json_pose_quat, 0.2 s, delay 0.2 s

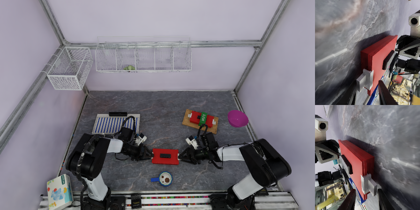R 212 -86 30, 3 84 -54, -5 -54 -84, 32. L 227 90 27, -7 -83 -55, -3 -55 84, 33. Camera -118 63 894, 64 -2 -77, -2 -100 1
{"right": {"position": [0.212, -0.086, 0.030], "rotation": [0.478, -0.878, 0.029, -0.004], "gripper": 0.032}, "left": {"position": [0.227, 0.090, 0.027], "rotation": [0.474, 0.880, -0.030, -0.023], "gripper": 0.033}}

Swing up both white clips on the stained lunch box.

{"right": {"position": [0.220, -0.086, 0.025], "rotation": [0.469, -0.882, 0.037, -0.017], "gripper": 0.033}, "left": {"position": [0.233, 0.092, 0.025], "rotation": [0.467, 0.884, -0.029, -0.014], "gripper": 0.032}}
